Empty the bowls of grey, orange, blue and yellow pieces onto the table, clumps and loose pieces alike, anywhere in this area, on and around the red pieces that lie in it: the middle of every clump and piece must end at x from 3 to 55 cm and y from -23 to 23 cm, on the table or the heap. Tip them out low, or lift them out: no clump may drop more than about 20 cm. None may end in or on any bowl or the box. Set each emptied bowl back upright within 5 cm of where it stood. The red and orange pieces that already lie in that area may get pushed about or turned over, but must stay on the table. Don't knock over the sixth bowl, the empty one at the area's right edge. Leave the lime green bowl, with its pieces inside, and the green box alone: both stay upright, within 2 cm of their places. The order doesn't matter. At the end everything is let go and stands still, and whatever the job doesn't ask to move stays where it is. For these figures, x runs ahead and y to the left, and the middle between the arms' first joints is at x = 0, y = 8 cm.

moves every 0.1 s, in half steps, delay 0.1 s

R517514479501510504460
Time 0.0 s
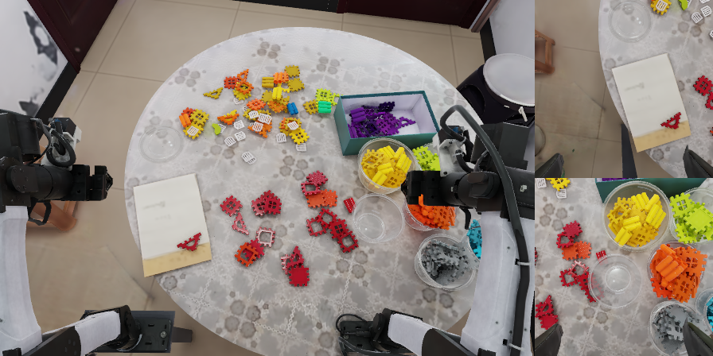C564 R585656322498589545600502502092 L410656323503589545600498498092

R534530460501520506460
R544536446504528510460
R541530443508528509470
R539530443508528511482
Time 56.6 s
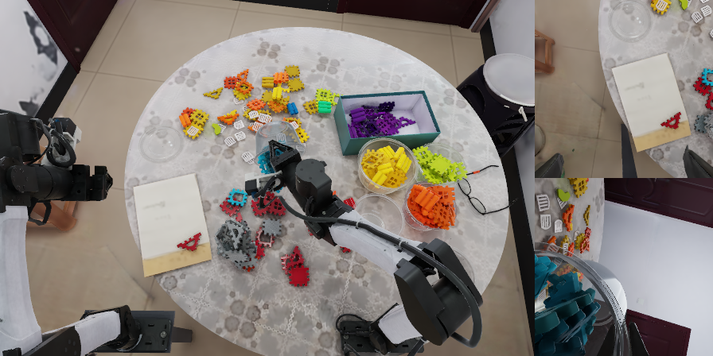C564 R506675360456521588473404509008 L410656323503589545600498498092

R501462518463522532493
R501464520465524532493
R504468522465524532493
R504476526465526532493
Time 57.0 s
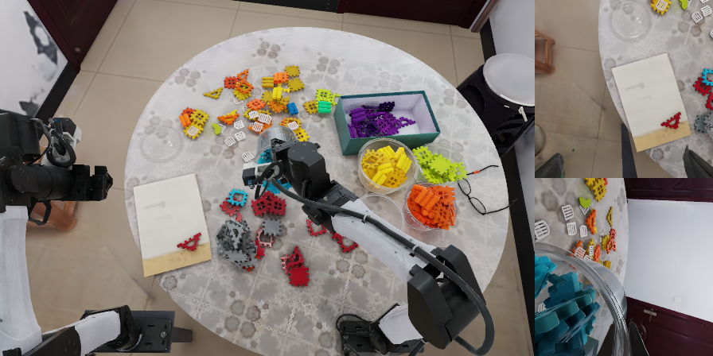C564 R507675360462540584481408535008 L410656323503589545600498498092

R509480531462526530493
R507488533458526529493
R503496534456524527493
R499496533456522527493
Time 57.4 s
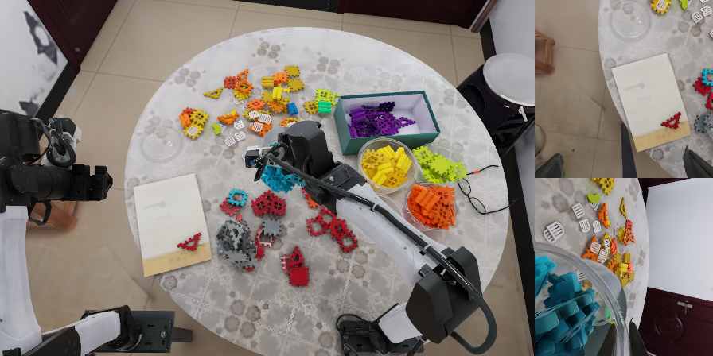C564 R511671362468553579493416553008 L410656323503589545600498498092

R497498531456522527493
R495500531456522527493
R495508531456520527493
R497514529455520525493
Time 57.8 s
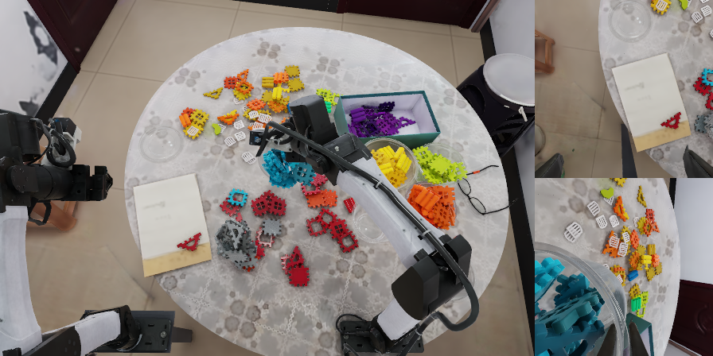C564 R514670364472571565507434575008 L410656323503589545600498498092

R496522527455518523493
R492522526459516523493
R487520522467512522493
R487524518470510517493
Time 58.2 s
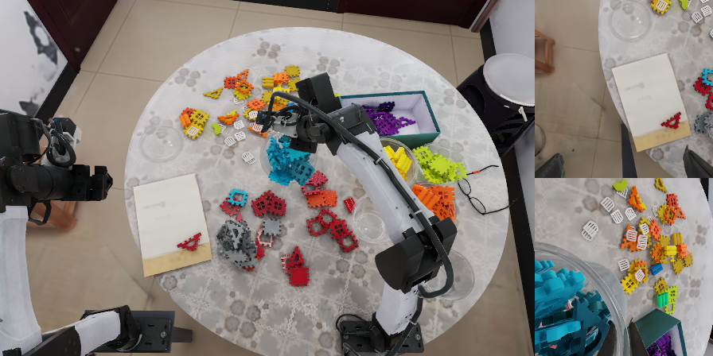C564 R517671366471582550518454587008 L410656323503589545600498498092

R486526516470508515493
R489530518470508513493
R489532520474508512493
R488528516482508511493
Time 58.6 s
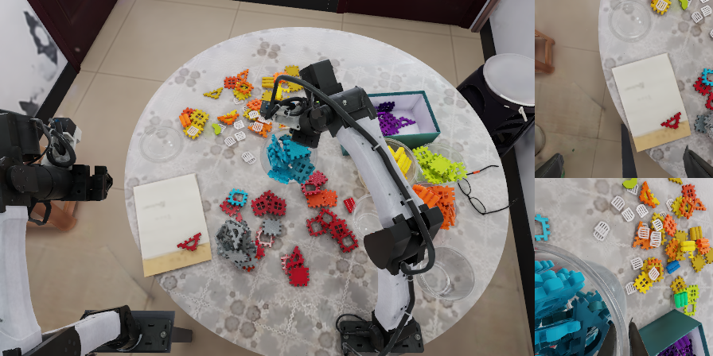C564 R518672367469587539523467592008 L410656323503589545600498498092

R484524513487506510493
R485520507491504508493
R485520508491504506493
R487524508490504504493
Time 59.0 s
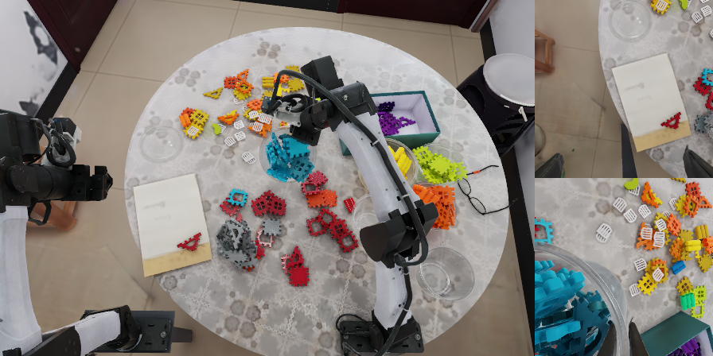C564 R518673368467587537525471592008 L410656323503589545600498498092

R487524508492504503493
R491524506492502503493
R494514503
R496508503
